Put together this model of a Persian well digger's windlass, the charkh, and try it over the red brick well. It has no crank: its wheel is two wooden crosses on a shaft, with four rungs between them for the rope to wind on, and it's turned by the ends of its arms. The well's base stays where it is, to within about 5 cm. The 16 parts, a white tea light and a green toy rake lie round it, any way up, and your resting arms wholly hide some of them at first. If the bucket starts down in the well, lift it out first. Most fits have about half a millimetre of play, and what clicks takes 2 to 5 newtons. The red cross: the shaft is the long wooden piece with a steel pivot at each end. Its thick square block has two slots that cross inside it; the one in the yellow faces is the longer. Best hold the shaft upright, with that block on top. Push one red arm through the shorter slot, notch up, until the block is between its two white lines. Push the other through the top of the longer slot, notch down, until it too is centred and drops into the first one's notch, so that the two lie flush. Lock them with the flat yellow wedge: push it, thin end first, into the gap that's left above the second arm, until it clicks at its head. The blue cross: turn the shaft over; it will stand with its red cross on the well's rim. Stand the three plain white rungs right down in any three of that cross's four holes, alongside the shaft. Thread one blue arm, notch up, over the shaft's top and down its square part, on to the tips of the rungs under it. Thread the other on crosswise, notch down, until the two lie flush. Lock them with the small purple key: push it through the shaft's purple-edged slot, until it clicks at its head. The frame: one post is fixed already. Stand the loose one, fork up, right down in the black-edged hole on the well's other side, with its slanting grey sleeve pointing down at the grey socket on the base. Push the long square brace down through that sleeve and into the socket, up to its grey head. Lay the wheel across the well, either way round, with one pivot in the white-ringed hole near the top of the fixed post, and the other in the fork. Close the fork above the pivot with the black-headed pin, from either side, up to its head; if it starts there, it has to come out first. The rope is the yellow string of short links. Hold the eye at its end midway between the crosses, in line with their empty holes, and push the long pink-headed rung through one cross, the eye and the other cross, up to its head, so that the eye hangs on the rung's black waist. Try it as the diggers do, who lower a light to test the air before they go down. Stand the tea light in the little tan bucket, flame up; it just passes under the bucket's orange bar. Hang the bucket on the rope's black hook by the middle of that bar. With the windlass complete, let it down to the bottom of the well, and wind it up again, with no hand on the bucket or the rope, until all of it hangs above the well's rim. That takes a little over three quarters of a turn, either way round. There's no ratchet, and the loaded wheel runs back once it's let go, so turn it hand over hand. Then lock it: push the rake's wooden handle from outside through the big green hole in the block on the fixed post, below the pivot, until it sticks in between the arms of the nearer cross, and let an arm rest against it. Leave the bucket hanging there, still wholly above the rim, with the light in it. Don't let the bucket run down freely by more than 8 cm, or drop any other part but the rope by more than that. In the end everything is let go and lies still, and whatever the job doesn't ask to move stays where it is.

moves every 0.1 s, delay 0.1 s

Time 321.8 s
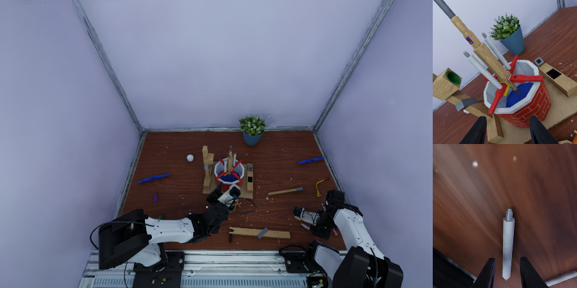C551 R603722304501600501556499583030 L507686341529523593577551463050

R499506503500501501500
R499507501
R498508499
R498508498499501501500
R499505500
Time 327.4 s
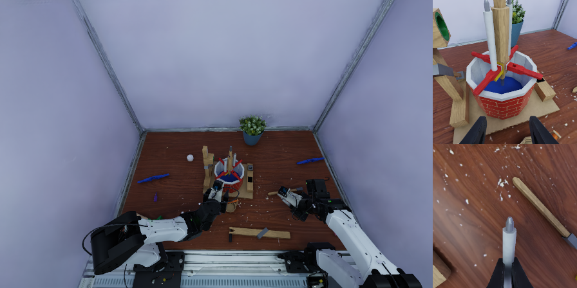C551 R579709328479591536563484576010 L504693342539532586591497460050

R475495528511503511490 L498505501492500482500
R472492529512503512490 L497506502490500481500
R469489532513503513490 L499505501489500478500
R474491526511502511490 L498505501491500482500
R472489528512503512490 L498505500491501481500
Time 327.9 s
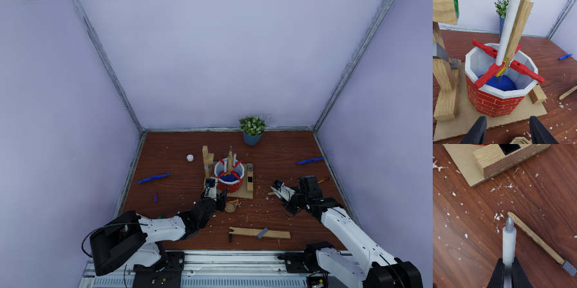C551 R569707336469583546565483574010 L503695343544533583589472464050

R469486530513503513490 L498505501490501479500
R462483532515502515490 L496506502488501476500
R461479534516502516490 L496505502486501474500
R462475534517503517490 L499501500486503473500
R461473534517503517490 L502497497486505472500
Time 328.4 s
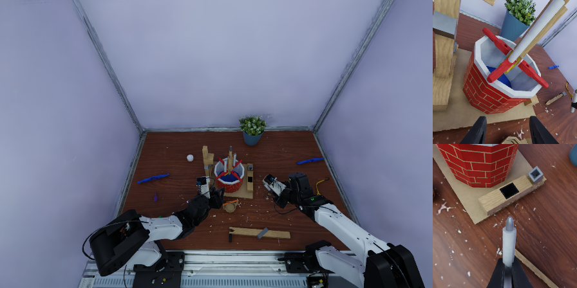C551 R557703344459573554566483573010 L500697345551533580579446472050

R462470533517503517490 L500498496486505472500
R463469532517504518490 L496500496486505473500
R464465531518505518490 L494501497488503479500
R464462531518505519490 L496501497491503484500
R465459529518505520490 L500498496495503490500
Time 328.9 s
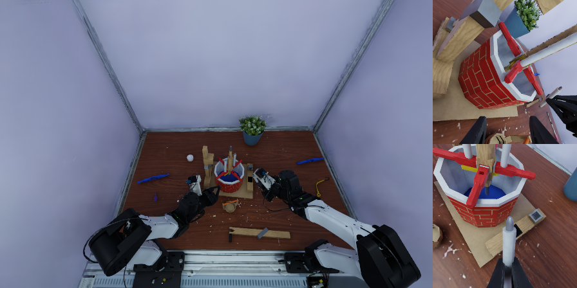C551 R543698352448559562568485571010 L496698345560530575560421483050

R467457529518505520490 L501499496498503494500
R468454527519505521490 L501500497499502497500
R469452526519505521490 L500500497
R471453523518505521490 L499501498
R473453521517505521490
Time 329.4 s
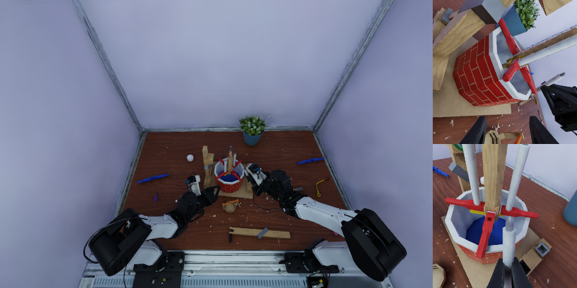C551 R531692358441542569571488569010 L497698345563528572554417485050

R476450519518506522490
R479448518519506523490
R486454514516506520490
R488459512514505519490
R485457511515504520490
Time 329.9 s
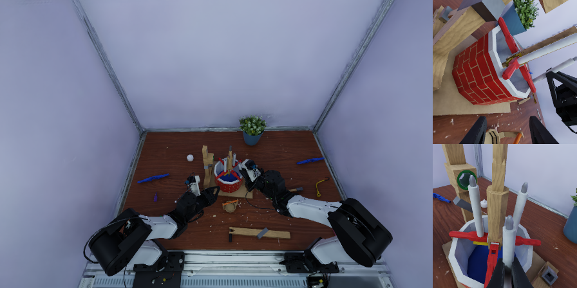C551 R524686363439527574575492565010 L497698344564527572553417484050

R482456510517503520490
R481455508517502521490
R481455506516500520490
R481455503516499520490
R482457502515498520490
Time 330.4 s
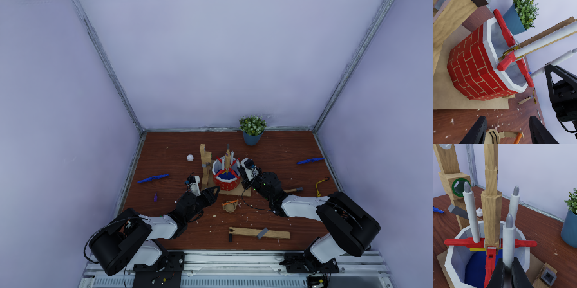C551 R522685366442518579580493560010 L497698344564527572554417484050

R482461500513498518490
R490471500510499515490
R494477500509500513490
R495483500507501511490
R496487500506501510490
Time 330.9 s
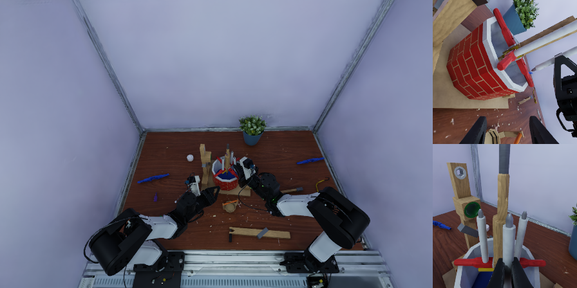C551 R517680366438506578578497562010 L497698344564527572554417484050

R497489499505501509490
R499489500505501508490
R500487499505501507490
R500486499505501507490
R500487499505501507490
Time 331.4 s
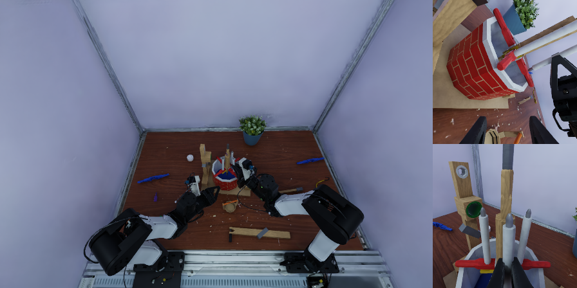C551 R516681366438504578578498563010 L497698344564527572554417484050

R500487499504501507490
R500488499504501507490
R501489499504501506490
R501490499503501505490
R502493499502501503490
